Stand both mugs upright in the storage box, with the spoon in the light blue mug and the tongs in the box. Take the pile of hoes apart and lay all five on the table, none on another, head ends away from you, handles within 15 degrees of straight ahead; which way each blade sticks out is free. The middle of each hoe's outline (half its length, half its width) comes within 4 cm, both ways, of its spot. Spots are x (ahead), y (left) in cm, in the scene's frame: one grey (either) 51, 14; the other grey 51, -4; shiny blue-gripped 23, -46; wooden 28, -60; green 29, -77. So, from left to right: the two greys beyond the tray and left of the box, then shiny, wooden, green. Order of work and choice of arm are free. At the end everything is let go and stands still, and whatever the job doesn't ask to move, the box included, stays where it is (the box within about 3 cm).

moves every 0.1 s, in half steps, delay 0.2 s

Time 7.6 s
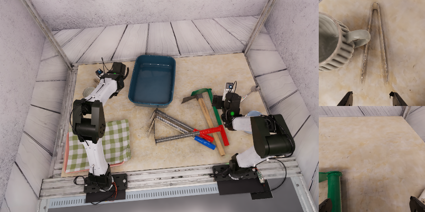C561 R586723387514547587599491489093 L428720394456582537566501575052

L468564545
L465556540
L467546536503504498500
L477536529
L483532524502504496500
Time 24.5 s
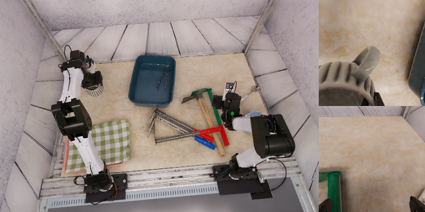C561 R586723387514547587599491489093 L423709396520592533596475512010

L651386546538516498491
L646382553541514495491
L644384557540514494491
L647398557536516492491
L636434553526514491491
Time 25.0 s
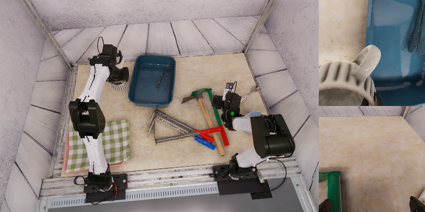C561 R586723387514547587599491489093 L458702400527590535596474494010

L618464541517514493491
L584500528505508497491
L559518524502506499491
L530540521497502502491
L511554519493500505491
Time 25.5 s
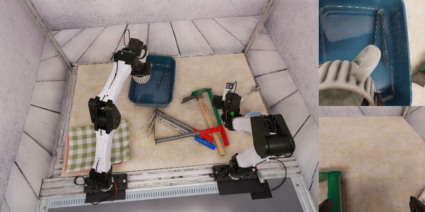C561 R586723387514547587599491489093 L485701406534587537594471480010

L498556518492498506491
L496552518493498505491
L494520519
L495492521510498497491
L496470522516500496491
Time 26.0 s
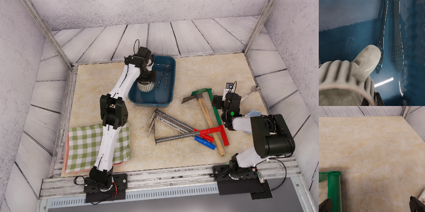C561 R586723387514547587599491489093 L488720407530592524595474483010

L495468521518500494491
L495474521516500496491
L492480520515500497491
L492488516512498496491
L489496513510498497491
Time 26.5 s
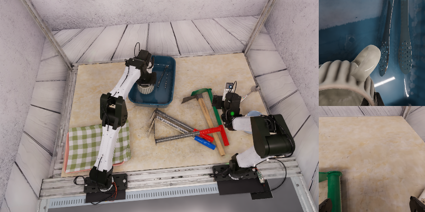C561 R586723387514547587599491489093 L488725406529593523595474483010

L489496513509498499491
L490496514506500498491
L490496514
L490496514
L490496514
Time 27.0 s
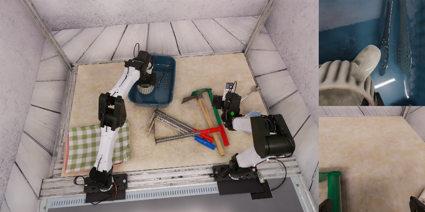C561 R586723387514547587599491489093 L488725406530592525595474483010

L490496514
L490496514
L490496514
L490496514
L492496513
R476526460472480488460 L492496513506500501521
R453552418444460476460 L492496513506500501521
R425534392432438467478 L492496513506500501516
R404514380432424463500 L495498503
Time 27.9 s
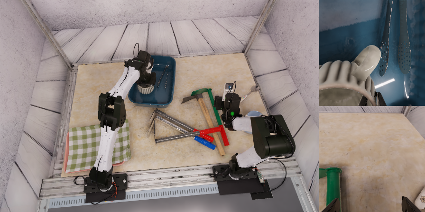C561 R585724385513552585599488493064 L487724406530592526595474483021

R397496380434416459500 L495470493503500500500
R397490377435414458500 L492440486504500499500
R404496372436412455500 L471412474511496502500
R410498368435412453500 L453384465520490503500
R413496365439412453500 L421380431520482510500
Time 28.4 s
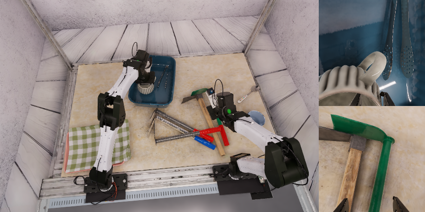C561 R565720368491576564586473544053 L486724407530591528595474483029

R416492369439410453500 L400388412520476515500
R418494369442412453500 L383414392516472518500
R422492374443414452500 L382434387512470521500
R429488384450420457500 L389444390511470519500
R437486395454426459500 L392448390511472519500
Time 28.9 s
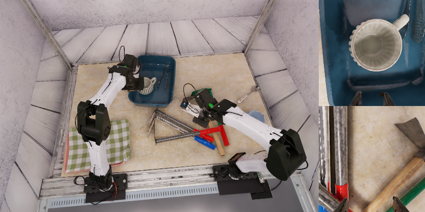C561 R542715348486594530538477590053 L469711388518593533598484491029

R453488411463440465500 L401450399510474517500
R463490421468448469500 L409452408510476515500
R473492435473460475500 L424458422509478513500
R477494450479468481500 L435468426504480512500
R493496463482480486500 L450474440504484509500
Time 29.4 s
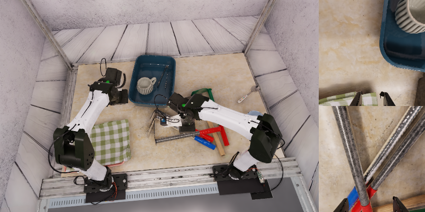C561 R525713335496600508493492599053 L449705368503592538600495504030

R505498472487488489500 L459480450502486506500
R514498478489494491500 L474484464501490504500
R512498482491496491500 L485486476501492502500
R510498483493496493500 L492488481
R508498484493496493500 L494488482
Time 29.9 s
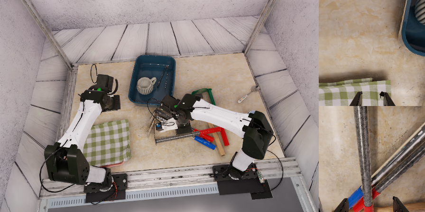C561 R522712331501600503484497599053 L441702360496591540599500511030

R507498485492496496500 L494486485
R505500489495498496500 L494484485
R504500492 L495486486
L497494490
L498500494
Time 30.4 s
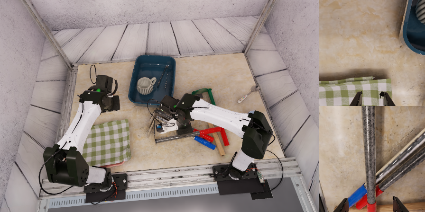C561 R523712329503600500482501598053 L441701359495591541599500512030

L500504497
hold
hold
hold
R487526507502500503500
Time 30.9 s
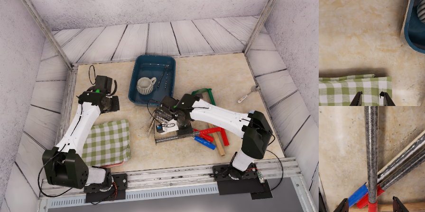C561 R524712329504600499482501598053 L440700358494591541599500514030

R478552514506500508500
R480578510505500507500
R486592505502498503500
R491584504501498502500
R495574503501500502500
R498558501
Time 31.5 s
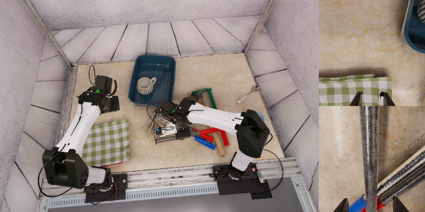C561 R522722329503600500482501598053 L440700358494591541599500514030

R504550499500500500500
R503532500
R503522500
R502512499
R506510498
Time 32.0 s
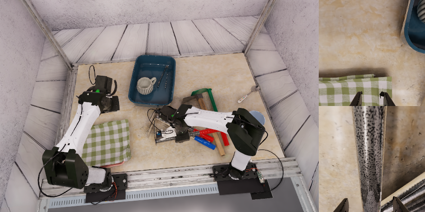C561 R522731329504600499482501598053 L440700358494591541599500514030

R506510498
R508510497
R506508498
R504506499
hold
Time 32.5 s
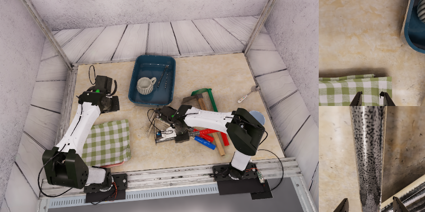C561 R522732329504600499482501598053 L440700358494591541599500514030

hold
hold
hold
R500500500500500500460
R502500499500500500460
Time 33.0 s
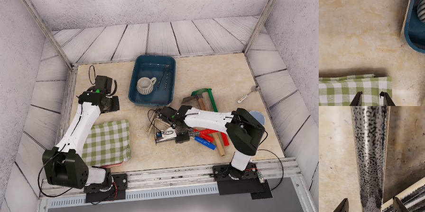C561 R523733329504600499481501598053 L440700358494591541599500514030

R500500500500500500467
R502498499500500500479
R502500499500500500479
R502500499500500500479
R520468490495500493490 L500500500500500500527
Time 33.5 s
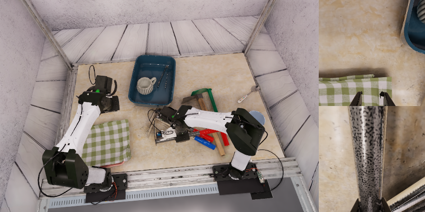C561 R523733329504600500481501598022 L440700358494591541599500514030

R540436481492498486490 L500500500500500500527
R538396485495506489490 L500500500500500500513
R530360498501514494490
R516358516507536503490
R513374525511556505490
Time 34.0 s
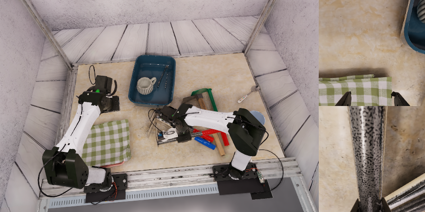C561 R525728327508600495481506598022 L440700358494591541599500514056

R519410523507574500490
R522432521506584498490
R519444523504590499490
R513450528507592500490
R509458530507594500490
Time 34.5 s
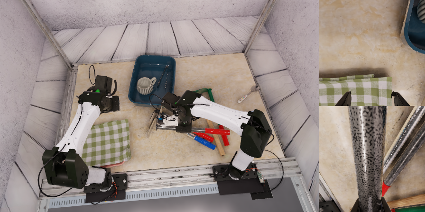C561 R525711332504600497515502599022 L440700358494591541599500514056

R507466530506594501490
R507474530504596499490
R505478531504596499490
R503480532506596501490
R502480533506596501490
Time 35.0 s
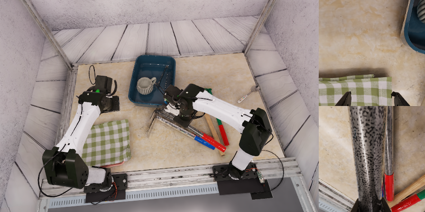C561 R526708337502600498564500576022 L440700358494591541599500514056

R502482533506596501490
R500482534507596503490
R500484534507596503490
R498484536507596503490
R496484540508596504490 L530492493509522506500
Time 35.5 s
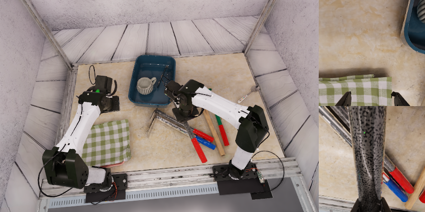C561 R526708342502600498593499536022 L440700358494591541599500514056

R495486541508596504490 L558484485520544510500
R496486540508596504490 L602472464532570514500
R494486539508596504490 L627452451544586513500
R494486539508592504490 L644442446551592510500
R494484539509590506490 L648442446554594510500
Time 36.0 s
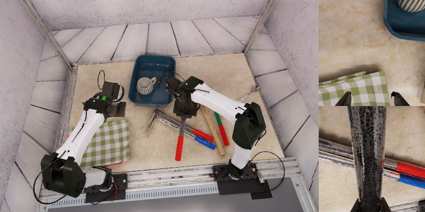C561 R527710347501600498597498476022 L451702352501588547599504490056

R494484539509582506490 L648448446555592508500
R494482536509576506490 L647450444554588503500
R493482535508564504490 L633452449550576498500
R493482532508554504490 L622452454545568495500
R494480529508542504490 L591472472536548492500
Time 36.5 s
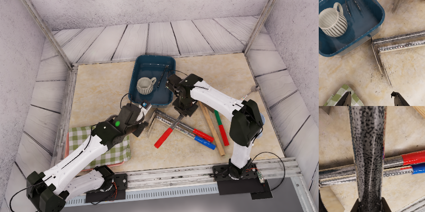C561 R527711351501600498575498434022 L481696337533574559574518435056

R495480523508534504490 L564490483527532490500
R494478522508522504490 L533512494517518493500
R494476519508514504490 L516520496511510495500
R493476517508510504490 L512504499510506493500
R494476516508508504490 L513488501510504493500
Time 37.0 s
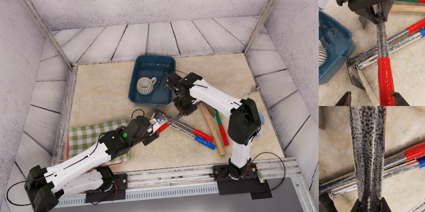C561 R527712353501600498560498420022 L494699331548566557555528421056

R494476516508506504490 L513474505509504491500
R495480513507504503490 L512472503509504491500
R500488507 L510476503507502493500
R501494502 L510476503507502493500
R504498499 L507478503505502494500
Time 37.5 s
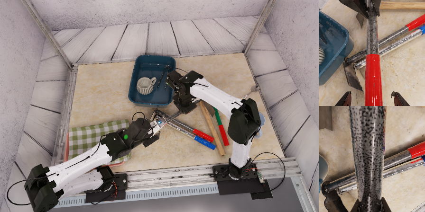C561 R526710355498600501558502418022 L494702330549566557554529421056

L507482503505502494500
L506488501
L503492500
hold
hold
